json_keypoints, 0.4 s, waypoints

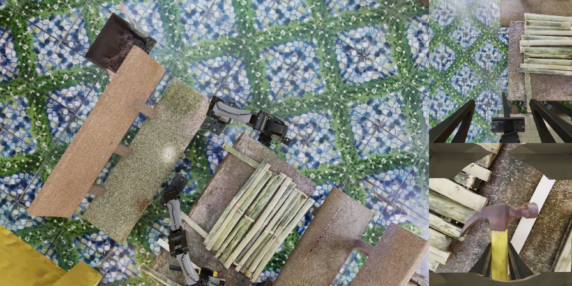R 435 -514 72, 36 16 -92, 39 -92 -1, 26. L 273 304 301, 47 -1 -88, -1 -100 1, 92. Camera 73 126 2012, -2 -1 -100, 83 55 -2
{"right": {"points": [391.9, -533.4, 182.3, 426.1, -492.3, 72.4, 444.1, -535.1, 71.8]}, "left": {"points": [217.1, 305.9, 407.3, 273.0, 248.3, 302.1, 273.9, 360.3, 300.8]}}

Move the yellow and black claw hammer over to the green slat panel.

{"right": {"points": [407.1, -471.3, 210.6, 445.5, -435.6, 102.2, 456.6, -452.2, 102.6]}, "left": {"points": [217.0, 305.9, 407.4, 273.0, 248.3, 302.1, 273.9, 360.2, 300.8]}}
